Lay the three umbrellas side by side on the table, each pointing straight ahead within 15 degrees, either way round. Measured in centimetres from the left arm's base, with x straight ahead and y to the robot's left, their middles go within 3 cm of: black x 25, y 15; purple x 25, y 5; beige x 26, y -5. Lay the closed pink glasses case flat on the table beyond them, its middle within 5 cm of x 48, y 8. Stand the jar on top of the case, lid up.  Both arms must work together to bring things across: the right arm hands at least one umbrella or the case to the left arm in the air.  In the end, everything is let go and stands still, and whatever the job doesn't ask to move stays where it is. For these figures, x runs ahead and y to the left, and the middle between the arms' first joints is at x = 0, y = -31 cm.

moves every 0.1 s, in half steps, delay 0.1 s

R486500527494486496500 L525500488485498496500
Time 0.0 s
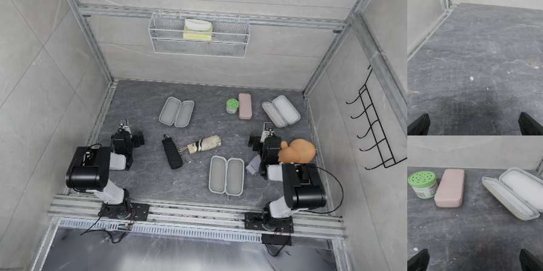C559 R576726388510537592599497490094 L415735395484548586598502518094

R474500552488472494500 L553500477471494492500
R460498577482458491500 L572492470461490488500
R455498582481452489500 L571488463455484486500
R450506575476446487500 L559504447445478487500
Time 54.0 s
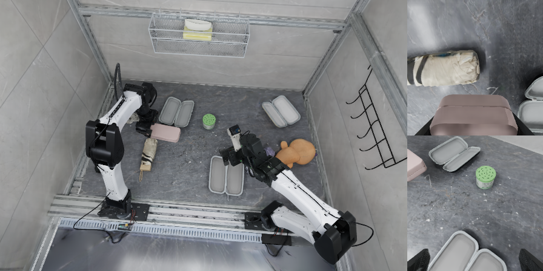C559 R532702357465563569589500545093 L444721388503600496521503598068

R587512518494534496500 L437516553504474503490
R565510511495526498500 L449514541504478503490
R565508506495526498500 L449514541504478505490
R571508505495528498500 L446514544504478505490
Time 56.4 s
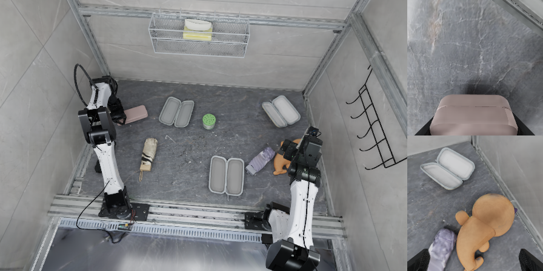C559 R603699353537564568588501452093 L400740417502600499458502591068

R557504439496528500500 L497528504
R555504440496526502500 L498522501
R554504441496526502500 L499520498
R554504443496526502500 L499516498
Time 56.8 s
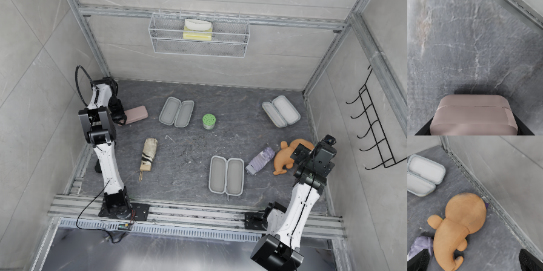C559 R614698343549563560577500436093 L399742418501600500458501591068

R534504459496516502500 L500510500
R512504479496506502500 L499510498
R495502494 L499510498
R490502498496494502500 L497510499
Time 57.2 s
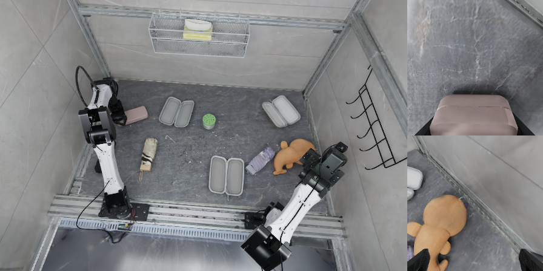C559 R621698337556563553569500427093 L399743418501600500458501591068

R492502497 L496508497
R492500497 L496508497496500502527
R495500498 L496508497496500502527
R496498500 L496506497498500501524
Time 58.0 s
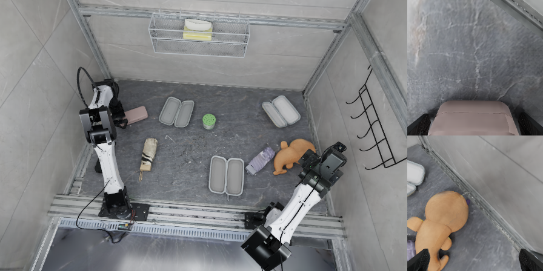C559 R620698337554565554571500429093 L399745418499600498458502591093

L504440500
L505412497
L507398492
L509404482
L511420477
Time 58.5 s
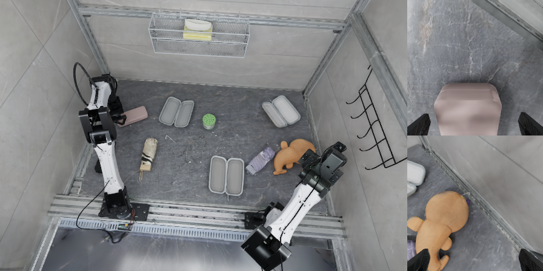C559 R620698337554565554571500430093 L398738419499600499458500591093

L511422477
L509424478
L509426478
L509422482
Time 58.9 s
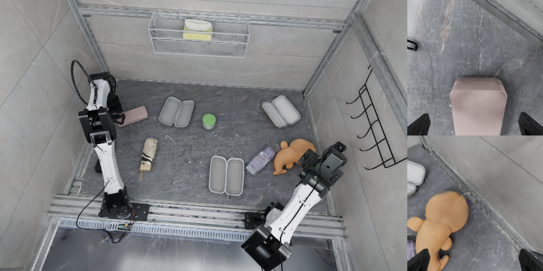C559 R620698337554565554571500430093 L399734416500600495458504591093

L509418487508500498500
L508418489511500499500
L508420489511500499500
L509422487511500499500
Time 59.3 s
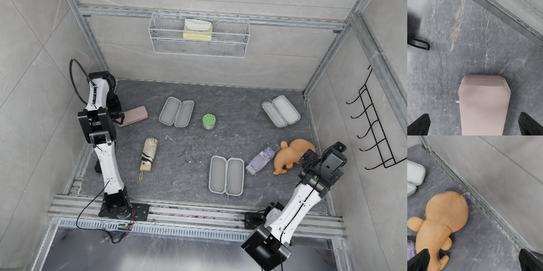C559 R620698337554565554571500430093 L399731415500600495458505591093

L507428488508500498500
L508436489508500498500
L507442492508500498500
L508446494508500498500
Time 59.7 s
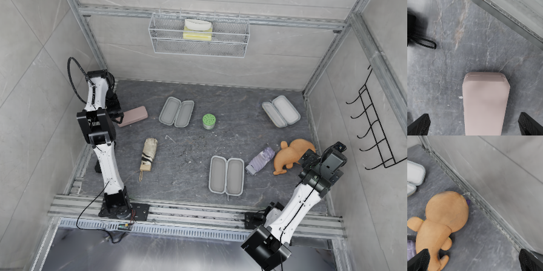C559 R620698337554565554571500430093 L399728414499600495458504590093

L506446495508500498500
L506446495508500498500
L507450497508500498500
L505464497507500497500
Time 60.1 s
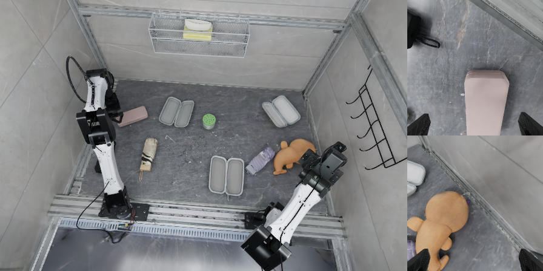C559 R620698337554565554571500430093 L399725413499600496458503591093

L505484497
L504502500
L505510502
L504510503
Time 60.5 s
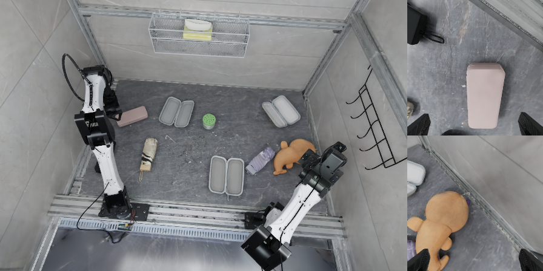C559 R620698337554565554571500430093 L400720413500600499458501591093

L501510502
L499510503
L499510503
L499510503
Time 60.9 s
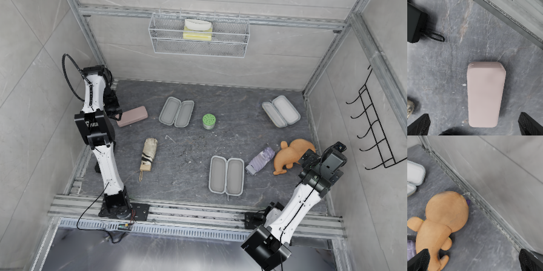C559 R620698337554565554571500430093 L400720413501600499458501591093

L499510503
L499510503
L499510503
L507510505499506503500
L528510517502520508500
L561510535505540515500
L605512551510566524500
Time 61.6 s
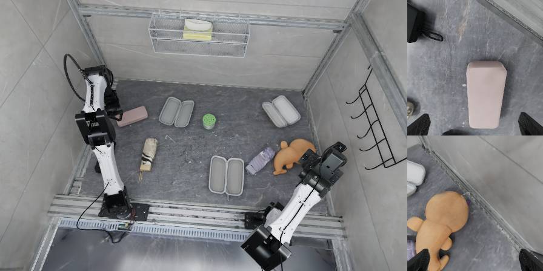C559 R620698337554565554571500430093 L402721414500600499461501592093

L644514564514586533500
L673510567519602540500
L694506561524612544500
L713502550528618549500
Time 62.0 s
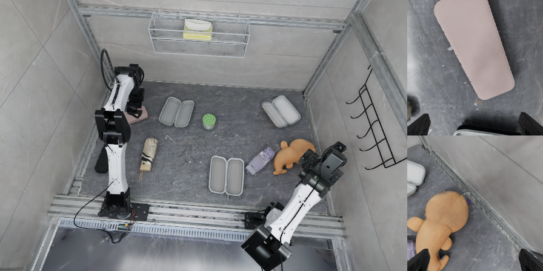C559 R620698337554565554571500430093 L425723421490599506499494600093

L729494536533620551500
L736488515536618551500
L733484494538612551500
L718480477540602550500
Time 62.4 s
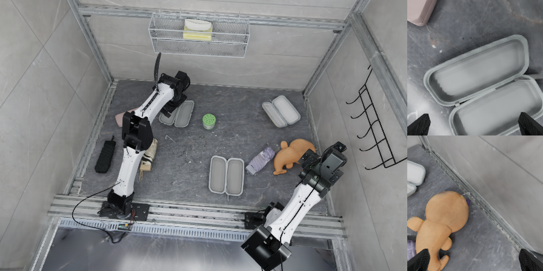C559 R620698337554565554571500430093 L467724423482594528561488578093

L693474467540590545500
L661470464538574537500
L622468472536556529500
L576468492529536519500
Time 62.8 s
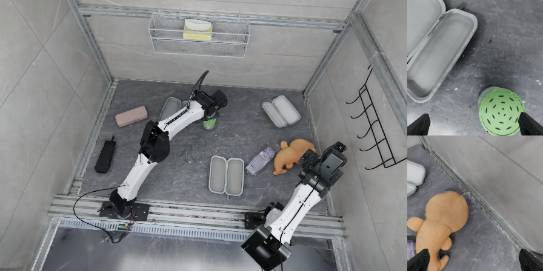C559 R620698337554565554571500430093 L506724410487584552596498528093

L529474515523516511500
L501482524517504507500
L494486525513498505500
L495488522512498503500
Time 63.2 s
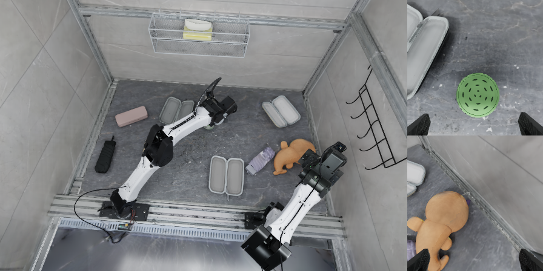C559 R620698337554565554571500430093 L514722408489580559599501516093

L494490521510498502500
L496488520510498502500
L495490518509498500500
L497492512506498499500
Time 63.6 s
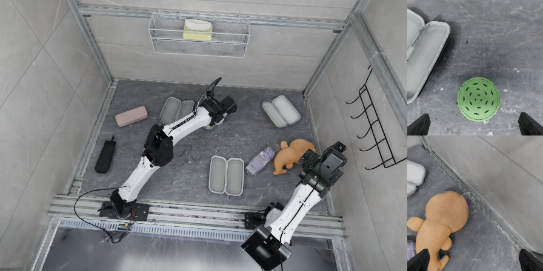C559 R620698337554565554571500430093 L513721409488578561599502517093

L499496507
hold
hold
L498502496
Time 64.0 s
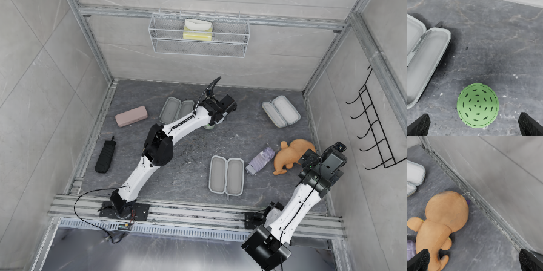C559 R620698337554565554571500430093 L513720411488577563598501517093

L498502496
hold
hold
L501496497
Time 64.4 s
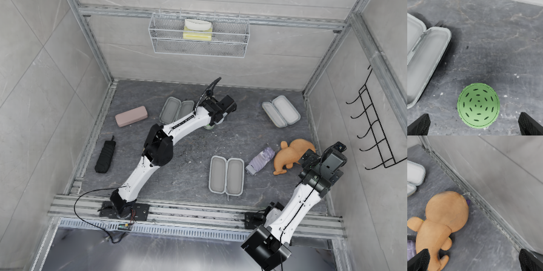C559 R620698337554565554571500430093 L513721411488577563598501517093

L501496497
L501496497
L501496497
L505522506
L511548513
L509574518
L507596523
L502598523
L505584524
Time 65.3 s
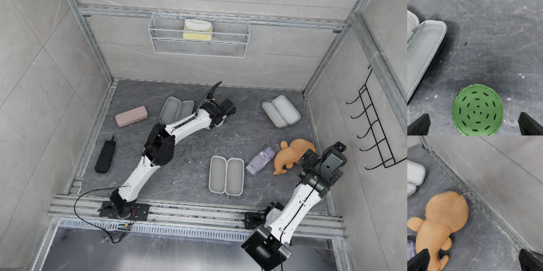C559 R620698337554565554571500430093 L513729412487577563598502518093

L509552518
L512530512
L512518506
L508520503
